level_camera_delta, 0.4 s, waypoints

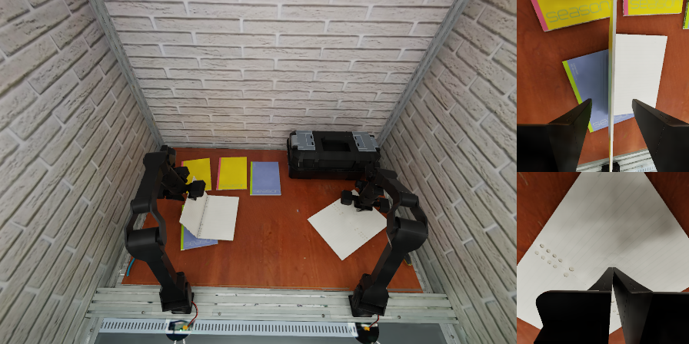R 446 850 477, 0 100 2, 97 0 -24, 0. L -268 746 464, 21 98 6, 98 -20 -7, 48. Camera 890, 1 78 63, 100 -1 0

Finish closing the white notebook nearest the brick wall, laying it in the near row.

R500500500500500500500 L500500500500500500452
